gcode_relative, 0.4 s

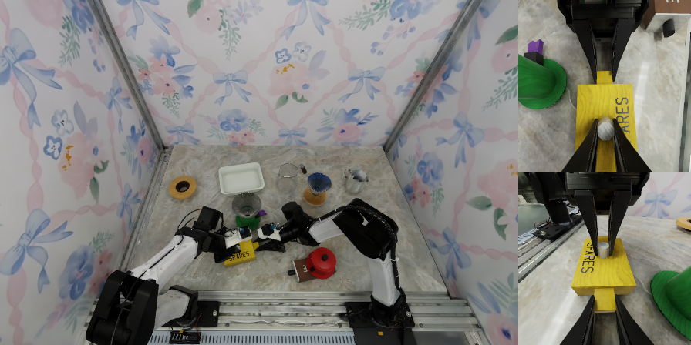R 219 82 22, -24 90 -37, 96 26 1, 26. L 197 159 50, 17 -56 -81, -96 -27 -1, 18. Camera -120 83 879, 63 0 -78, 0 -100 1

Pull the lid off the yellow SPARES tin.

T1 G91 G1 X-0.7 Y0.5 Z0.7 A0.3 B-0.2 C0.3 S0.0
T2 G91 G1 X-2.1 Y1.3 Z39.2 A0.2 B0.4 C0.0 S0.0
